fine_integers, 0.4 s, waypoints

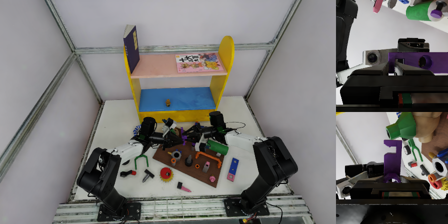R 306 -30 174, -4 98 -20, -36 -20 -91, 30. L 266 -3 195, -10 -98 -15, 93 -4 -38, 10. Camera -118 62 877, 65 -1 -76, -3 -100 -2
30639,-2981,17369,-17592,2967,3031,3040,26616,-334,19515,11886,15886,-14602,959

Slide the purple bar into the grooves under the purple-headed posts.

30695,-2999,17508,-17576,3001,2968,1852,26546,-336,19520,11880,15883,-14582,2459
